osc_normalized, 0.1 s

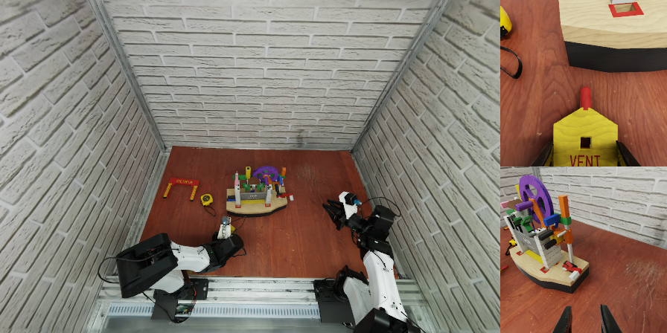R 266 -257 209, 75 63 -22, 64 -77 0, 25. L 218 145 14, 76 -7 -64, -9 -100 0, 51. Camera -107 56 915, 62 -1 -79, 1 -100 2

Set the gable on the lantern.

[0.000, 0.000, 0.000, 0.000, 0.000, 0.000, 0.45, -0.001, 0.003, 0.014, 0.012, 0.008, -0.003, 0.77]
